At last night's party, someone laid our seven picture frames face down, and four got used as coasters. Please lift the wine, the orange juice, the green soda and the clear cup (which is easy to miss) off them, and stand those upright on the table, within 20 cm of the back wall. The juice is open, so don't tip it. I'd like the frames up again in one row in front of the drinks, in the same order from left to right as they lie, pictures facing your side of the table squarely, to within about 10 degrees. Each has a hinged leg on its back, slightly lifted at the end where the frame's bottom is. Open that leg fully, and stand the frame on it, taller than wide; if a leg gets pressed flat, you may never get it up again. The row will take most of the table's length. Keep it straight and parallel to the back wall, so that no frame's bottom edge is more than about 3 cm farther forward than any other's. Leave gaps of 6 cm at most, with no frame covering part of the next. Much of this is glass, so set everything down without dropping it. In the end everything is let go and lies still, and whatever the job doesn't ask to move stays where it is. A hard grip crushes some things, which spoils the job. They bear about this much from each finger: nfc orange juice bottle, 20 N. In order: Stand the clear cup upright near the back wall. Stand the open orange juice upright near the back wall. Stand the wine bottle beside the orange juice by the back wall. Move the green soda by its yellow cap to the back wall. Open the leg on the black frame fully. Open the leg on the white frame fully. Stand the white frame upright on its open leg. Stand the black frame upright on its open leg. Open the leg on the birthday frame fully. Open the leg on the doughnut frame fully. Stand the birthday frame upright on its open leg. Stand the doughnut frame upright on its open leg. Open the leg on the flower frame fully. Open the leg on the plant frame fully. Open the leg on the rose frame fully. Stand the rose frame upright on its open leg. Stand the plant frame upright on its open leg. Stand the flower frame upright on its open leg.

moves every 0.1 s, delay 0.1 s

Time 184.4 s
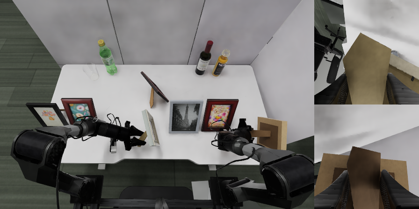C564 R605691308577557527490468594034 L485688302585553494483537591043

R495514495480483492490 L502504502487491496490
R496513494481485492490 L501503501491494497490
R498509495486489494490 L501502501494496498490
R498508495487490494490 L501502501495496498490
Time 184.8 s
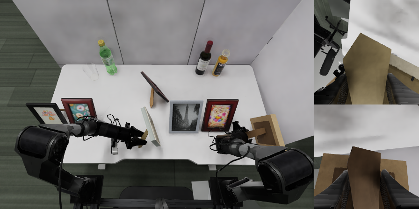C564 R603695307576558529473487595034 L486689302586551495479545587043

R498508495487490494490 L501502501496497498490
R499508495487491495490 L500502501497497498490
R499509494487491495490 L500501500497498499490
R499509494487490495490
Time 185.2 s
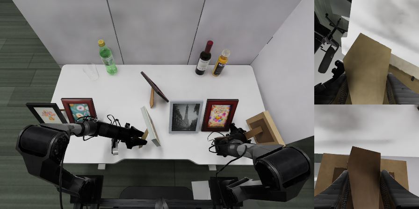C564 R602697306575559530463499593034 L486689302586550495477548585043

R500507495490493496490
R501504496494496497490
R501502497496498497490
R502502497497499498490
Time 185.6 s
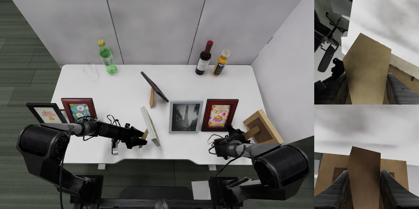C564 R601698305574559531458506591034 L486689302586550495477548585043

R502502497497499498490
R502502497498500498490
R502501497
R502500498
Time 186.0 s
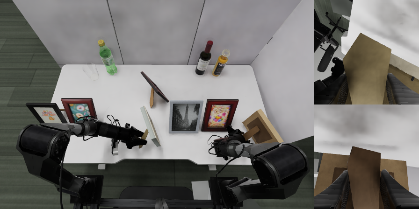C564 R602699304575559530457508590034 L486689302586550495477548584043

hold
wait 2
R498503499 L500507501
R494507497500500498490 L501514501500499500490
R492510496 L501517501
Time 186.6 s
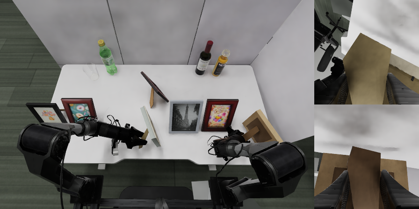C564 R601700304575559530457509590034 L486691302586550495476550584043

R491511496501500498490 L500517501
R495512497 L499515501
R498513498 L498513499502502501490
R500511499 L493511498503505501490
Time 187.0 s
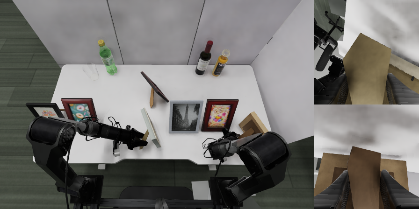C564 R598704303576557530457510590034 L486696302587550495476550583043

R500508499 L490510497503508501490
R500506499 L489510497503508502490
R499505499 L489511497503508503490
R499505499 L490512496503508504490
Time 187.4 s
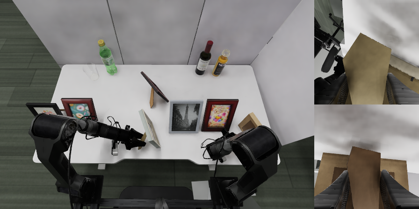C564 R599706304577555531456510589034 L484697302587548491482549585043

R498505498 L490513496503508505490
R498506498 L489514496503508505490
R498506498 L490514496503508505490
R497506498 L491514496503507505490
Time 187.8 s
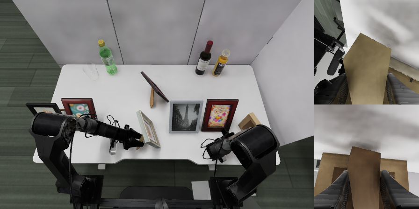C564 R599706304578555531456510589034 L482698302587548487487548587043

R497506497500501503490 L493513497503505505490
R497505497500501503490 L494512497503504505490
R497505498500501503490 L495511498502503505490
R497505498 L495511498502503505490
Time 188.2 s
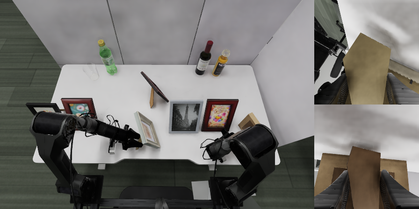C564 R599706304577555532456510589034 L481698301587548486489547587043

R498504498 L495511498502503505490
R498503498 L495510499502503505490
R499503498 L495509499502502504490
R500502499 L496508500501501504490
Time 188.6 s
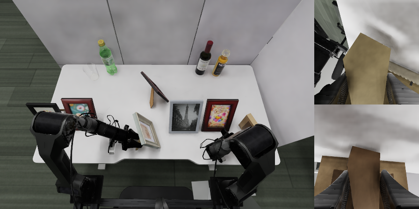C564 R598707304577556532457509590034 L481699301586549484490546588043

L498506501
L499504502
L499502503
L500501503
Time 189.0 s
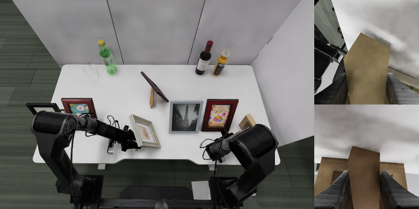C564 R598707304576556532457509590033 L480701300584552483491545589043

L500500503
L500500502
hold
hold
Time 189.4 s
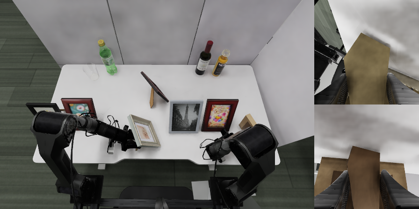C564 R598707304576556532457509590033 L479701301583553484490544589043

L501498500
L501498500
L501498500
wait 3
R500500500500500500514 L501498500500499499514
R500500500500500500514 L501499500500499499513
R500500500500500500511 L501499499500500499510
R502496501 L501498498
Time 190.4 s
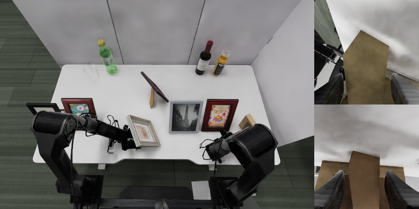C564 R598708303575558531456509590045 L480701302584553485487545588054

R502495501 L501498497
R502495501 L500498497
R497488499499501501500 L494491498500504502500
R491481497497501505500 L488484499499505506500
R487472495494501510500 L485474500498507510500
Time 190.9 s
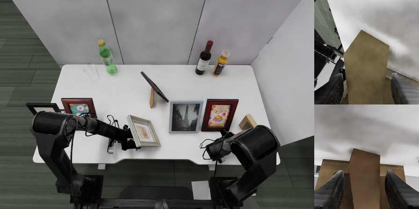C564 R598705302575559530457510590046 L478700301582555483488545588054

R483469494493501514500 L483467502498508513500
R483472498499503515500 L484468501502506512500
R485477501505507514500 L484472499506504510500
R486472504511509514500 L483473497509502510500
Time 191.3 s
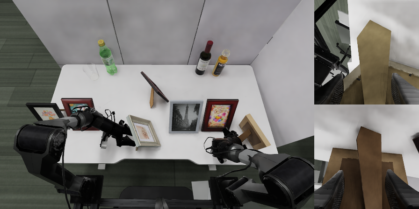C564 R593697300568569526458507591046 L474691302574564479489543590054

R486464506513510516500 L482470498510500510500
R485457506513508518500 L482469498511500510500
R485454505512507519500 L482470498511500510500
R488457504512508518500 L484473498512502510500
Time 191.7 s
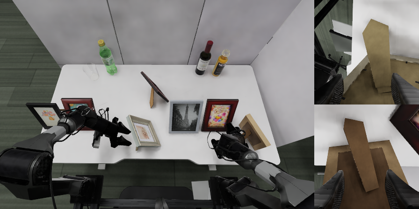C564 R589685302558576530469487594046 L469682301566573486486531594054

R492460503512509518500 L485475498513503509500
R496467503513511516500 L488478499513504508500
R498471503513513515500 L491481500513506507500
R499476503513515514505 L494482500514508507500
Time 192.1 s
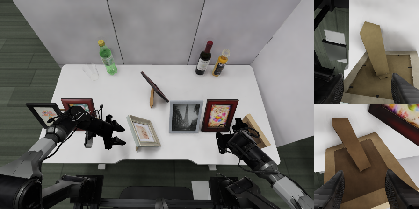C564 R587673303547581534483470594046 L464675300559580495487516598054

R500478504513517515505 L495483500515510506500
R502481504513518514500 L497484501516513506500
R502482504513518514500 L498484502518515506500
R503483504513518513500 L500485503519517506500
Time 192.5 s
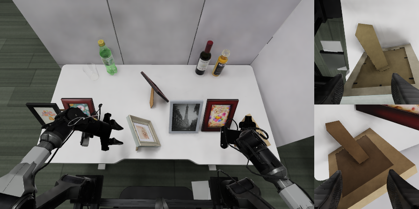C564 R588668303543583536505458591050 L463670300554584501496501600054

R503484504512519513500 L501486504519518506500
R504485504512519512500 L502487507519518505500
R504486505512520512500 L502488508520518505500
R505486504512520512500 L503489509520518504500
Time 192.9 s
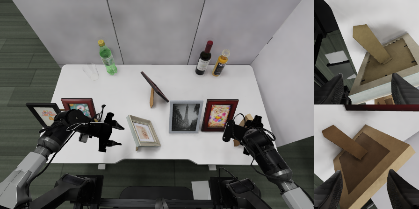C564 R591665303541584535532451581050 L464667298550586504519484597054

R505486504513520512500 L504489510520519504500
R505487504512520511500 L505489510519519504500
R505487505512520511500 L506489510519519504500
R505488505512520511505 L506489510519519504500
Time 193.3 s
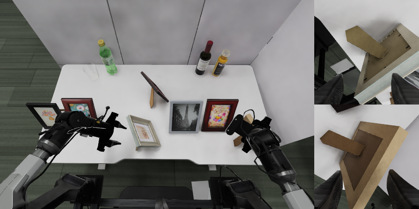C564 R594663303540585534554448566050 L466666299549587508540470587054

R505489504512520511505 L507489510519520504500
R506489504512521511500 L507489510519520505500
R506489504512521511500 L507490510519520505500
R505488505511520510500 L507490511519520504500
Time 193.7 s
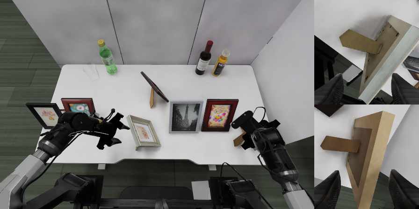C564 R597662302539586532573449546054 L468665299547588510559460571054

R505489505511518509500 L508490511519520504500
R503490505508512506500 L508490511519520504500
R501492505506506504500 L508490511519520504500
R499492506505502502500 L508491511518519504500
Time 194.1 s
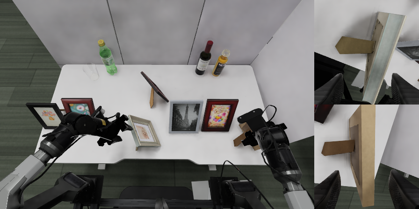C564 R599660302539586532582452530054 L470664300546588513574454549054

R499492506504501501500 L509491510517518504500
R499492506504500501500 L506492509513512502500
R498492506504500501500 L504492509509506501500
R499494505503500501500 L503493508506503500500
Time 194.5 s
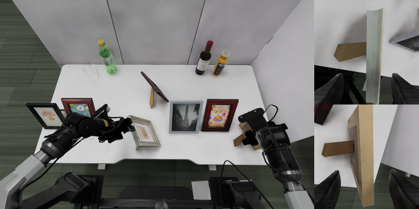C564 R599660303539586533583452529054 L471664300545588515582452533054

R499496504 L503493508505502499500
R499498503 L503493507505501499500
R499499502 L502494507505501499500
L502495506504500499500
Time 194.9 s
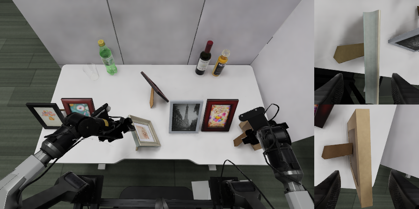C564 R599659303538586534583452528054 L471663301546587517582451531054

L501496504
L501497502
hold
hold
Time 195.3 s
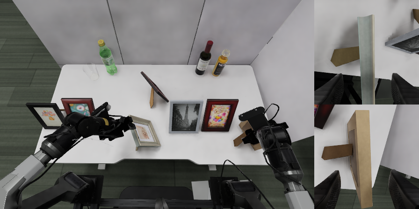C564 R599659303538586534583452528054 L472662302546587518582450530054

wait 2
R502504502497500501500 L502505501
R504509504494500503500 L505510503
R505511504492500503500 L507515504
R505514505490499504500 L507521503498499501500
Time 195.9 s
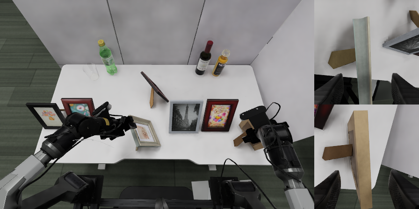C564 R600660304537587532584454528054 L473662303547586520581449528054

R506517505492499503500 L507524502497499501500
R507520506493499503500 L507524502497499501500
R507522506496499501490 L508524502497499501493
R507524505497499501490 L508524501497499500493
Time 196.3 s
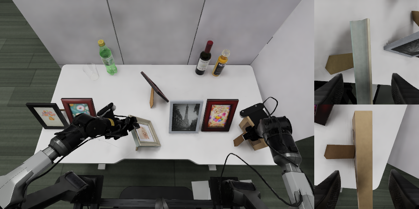C564 R602666307533591524586460532050 L476669305546586521582449528052

R506522502498499500489 L507521500497499500488
R505518500498499500493 L506518500497499500491
R503512498498499500484 L504513499497499500488
R502508496497499499487 L502510498497499501492
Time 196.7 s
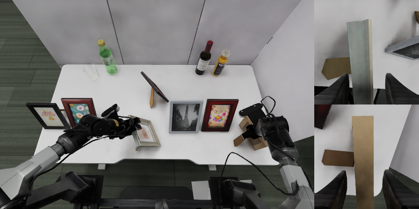C564 R603670309532591525587461531033 L478673306546586521581449529036

R502506495497499499494 L500508496
R501506495497499499500 L500508496
R501506495497498499500 L499508497
R501506495497499499500 L499507497
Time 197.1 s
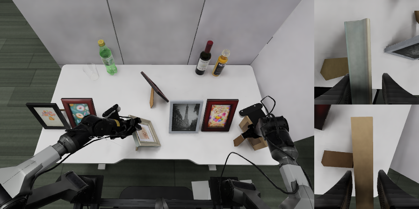C564 R603671309532591525587461531027 L478673306546586521581449529033

R501505496497499499473 L499506497498500501467
R502502498498499499473 L499504498499500500467
R502501499499499499483 L500502499499500500480
R501499500500500500483 L500502499499500500480
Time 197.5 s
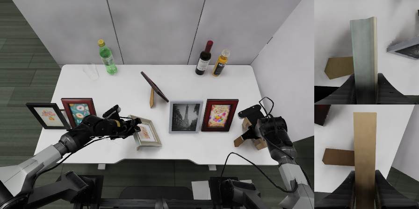C564 R604672308532592522586462533018 L478674305546587520582450530021

R501499500501500500482 L500502499499500500480
R503499500 L499502499
R504500501 L500502499
R507502503501500498490
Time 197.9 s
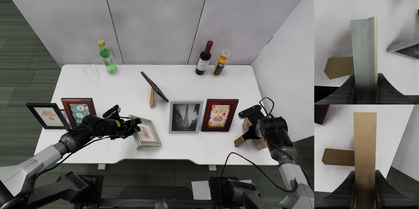C564 R604673308532592522586462533018 L478674305546587520582450529021

R508503504502500496490 L499502499
R510504505503500494490
R510505505503501493490
R507503504503501495490
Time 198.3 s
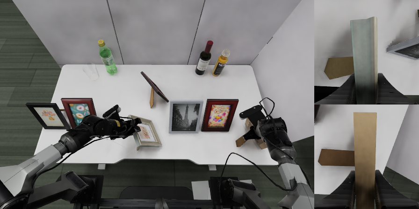C564 R608673308538589524584456532018 L478674305546587519581450530021

R506503504503500495490
R505504504503500494490
R504503504502500495490
R505503504503500495490
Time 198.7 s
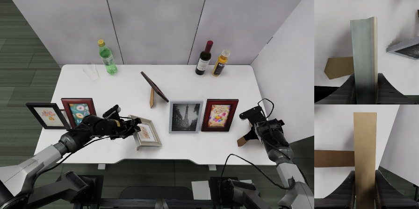C564 R610674309544586526581450531018 L478674305546587519581450530021

R505504504503500494490
R504504504503500495490
R502504502502500496490
R501505501501500497490
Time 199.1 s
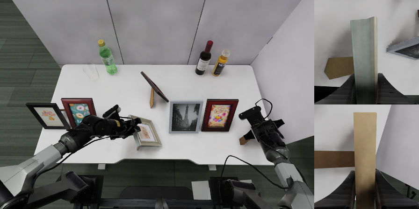C564 R611674310548583528578445529018 L478674305546587519581450530021

R500505500
R499506499
R499506499
R498506499
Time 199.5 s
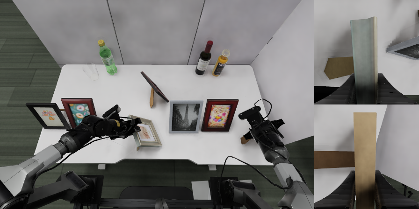C564 R612674311550581530576442529018 L478674305546587520581450530021

R498506499
R499505499
R499505498
R499505498
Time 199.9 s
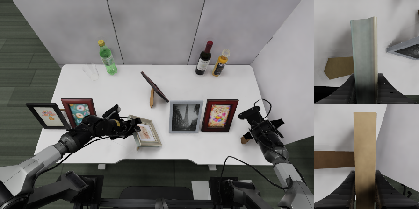C564 R612674311551581530576442529018 L478674305546587520581450530021

R499505498
R499506499
R499506498
R499505498
R499505498
R500508499
R501511499500500500490
R503511500
R506510500500501499490
R507510499
R508511498499501499490
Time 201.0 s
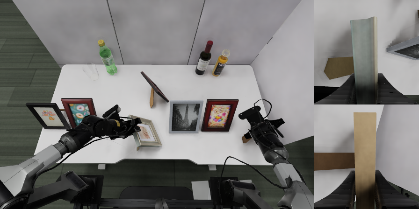C564 R613673312552579533574439528018 L478674305546587520581450530021

R506511497
R507512496
R508512496497502500490
R506512495496502500490
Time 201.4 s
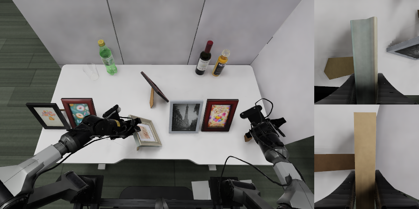C564 R615673314553577535573437527018 L478674305546587520581450530021

R504513493496502500490
R502512492495502501490
R502512492495502501490
R502512492495502501490
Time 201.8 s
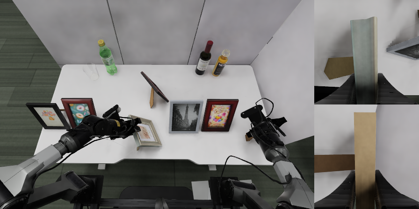C564 R616673314554576535573437526018 L478674305546587520581450530021

R502512492495502501490
R502512492495502501490
R502512492495502501490
R501512491495502501490
R501512492495502501490
R502512492495502501490
R502512491495502501490
R501512491495502501490
R501512492495502501490
R502513492495502501490
R503514492495502501490
R506515493496502500490
R509515494496502500490
R510516493496502500490
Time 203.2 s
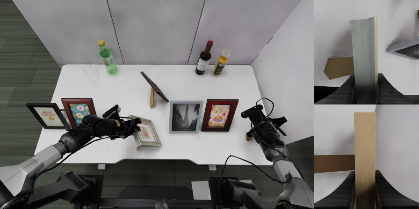C564 R617673315555575536572435526018 L478674305546587520581450530021

R510516492495502499490
R510516492495502499490
R510517491494502499490
R508517490494503500490
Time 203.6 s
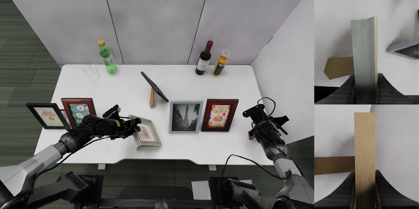C564 R619673316556574538570434525018 L478674305546587520581450530021

R505517488493503501490
R504517487493503501490
R503516487493503501490
R503517487493503501490
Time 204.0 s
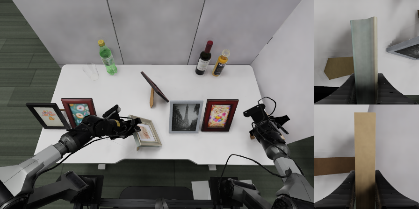C564 R620673317556573539570433525018 L478674305546587520581450530021

R503516487493503501490
R503516487493503501490
R503517486493503501490
R503516486493503501490
R503516486493503501490
R503517486493503501490
R503516486493503501490
R503516486493503501490
R503517486493503502490
R500500500500500500490
hold
R500502498
R500504498
R500505498
